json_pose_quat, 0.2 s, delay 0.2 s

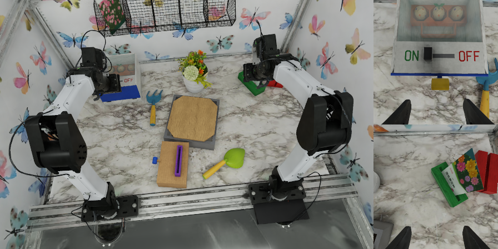R 434 -293 184, 60 -7 -80, -7 -100 4, 65. L 442 292 178, 56 2 -83, 3 -100 0, 66. Camera -170 22 860, 51 -3 -86, -9 -100 -3
{"right": {"position": [0.434, -0.293, 0.184], "rotation": [0.030, 0.948, -0.027, 0.316], "gripper": 0.065}, "left": {"position": [0.442, 0.292, 0.178], "rotation": [0.003, -0.957, -0.016, -0.291], "gripper": 0.066}}

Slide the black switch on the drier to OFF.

{"right": {"position": [0.434, -0.293, 0.185]}, "left": {"position": [0.504, 0.294, 0.170], "rotation": [0.003, -0.955, -0.015, -0.297], "gripper": 0.065}}
